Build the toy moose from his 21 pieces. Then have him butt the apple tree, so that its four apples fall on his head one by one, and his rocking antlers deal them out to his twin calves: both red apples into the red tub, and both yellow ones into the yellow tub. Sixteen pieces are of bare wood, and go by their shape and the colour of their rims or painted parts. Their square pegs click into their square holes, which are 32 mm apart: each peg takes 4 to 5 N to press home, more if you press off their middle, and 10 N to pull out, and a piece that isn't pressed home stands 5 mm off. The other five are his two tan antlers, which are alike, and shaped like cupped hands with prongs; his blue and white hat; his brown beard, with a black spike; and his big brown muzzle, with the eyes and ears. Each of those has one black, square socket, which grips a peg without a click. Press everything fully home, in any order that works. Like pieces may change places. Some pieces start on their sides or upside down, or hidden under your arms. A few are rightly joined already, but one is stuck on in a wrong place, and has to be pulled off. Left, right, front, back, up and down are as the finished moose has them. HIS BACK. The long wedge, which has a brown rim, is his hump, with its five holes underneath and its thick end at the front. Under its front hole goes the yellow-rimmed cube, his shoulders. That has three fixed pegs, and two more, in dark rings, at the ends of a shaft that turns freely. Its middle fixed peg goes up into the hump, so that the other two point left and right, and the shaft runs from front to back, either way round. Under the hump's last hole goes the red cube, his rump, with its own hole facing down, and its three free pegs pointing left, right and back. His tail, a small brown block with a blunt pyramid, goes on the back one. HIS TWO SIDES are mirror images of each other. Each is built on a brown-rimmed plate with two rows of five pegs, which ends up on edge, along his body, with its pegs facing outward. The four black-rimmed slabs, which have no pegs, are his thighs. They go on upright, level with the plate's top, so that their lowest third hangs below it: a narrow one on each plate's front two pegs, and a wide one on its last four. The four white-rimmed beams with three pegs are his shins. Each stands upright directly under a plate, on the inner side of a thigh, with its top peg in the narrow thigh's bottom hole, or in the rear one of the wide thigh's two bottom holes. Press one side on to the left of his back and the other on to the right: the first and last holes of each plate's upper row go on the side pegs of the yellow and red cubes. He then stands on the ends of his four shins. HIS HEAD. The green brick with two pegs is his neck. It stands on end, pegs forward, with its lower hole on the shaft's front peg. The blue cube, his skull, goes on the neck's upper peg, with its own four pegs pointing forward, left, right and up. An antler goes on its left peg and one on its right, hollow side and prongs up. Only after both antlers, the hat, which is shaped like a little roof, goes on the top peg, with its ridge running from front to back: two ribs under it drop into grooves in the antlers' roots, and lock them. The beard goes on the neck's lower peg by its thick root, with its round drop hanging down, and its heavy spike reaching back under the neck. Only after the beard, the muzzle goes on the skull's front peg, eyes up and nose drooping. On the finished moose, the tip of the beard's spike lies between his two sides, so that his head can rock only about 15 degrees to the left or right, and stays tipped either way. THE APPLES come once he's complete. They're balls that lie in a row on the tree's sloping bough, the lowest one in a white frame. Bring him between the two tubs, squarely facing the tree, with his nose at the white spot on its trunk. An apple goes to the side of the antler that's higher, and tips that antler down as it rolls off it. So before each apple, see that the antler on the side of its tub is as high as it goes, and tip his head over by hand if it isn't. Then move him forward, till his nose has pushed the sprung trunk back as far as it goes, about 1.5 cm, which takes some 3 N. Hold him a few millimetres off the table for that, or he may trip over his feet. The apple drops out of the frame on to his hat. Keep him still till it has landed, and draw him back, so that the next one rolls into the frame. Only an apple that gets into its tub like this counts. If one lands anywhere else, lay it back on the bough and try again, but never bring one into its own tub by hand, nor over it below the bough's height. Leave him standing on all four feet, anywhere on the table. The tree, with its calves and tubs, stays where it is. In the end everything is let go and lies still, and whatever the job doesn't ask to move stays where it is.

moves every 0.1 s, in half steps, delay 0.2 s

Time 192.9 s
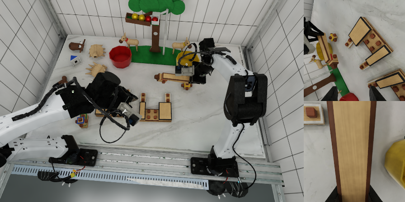C561 R549693386475595519505481598031 L484665338558573535446567449043

R513512511506504494490
R513508509506504494490
R511508507504504494490
R510508505504504494490
